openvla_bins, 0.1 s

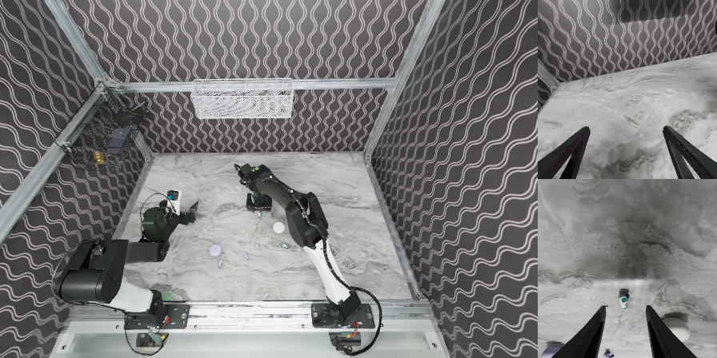R -37 135 965, 1 60 80, 100 3 -3, 50. L -334 90 913, 20 -57 79, 97 22 -8, 90. Camera 875, -1 -62 -79

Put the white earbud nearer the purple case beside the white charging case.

128 129 130 128 128 128 140 128 128 128 128 128 128 255
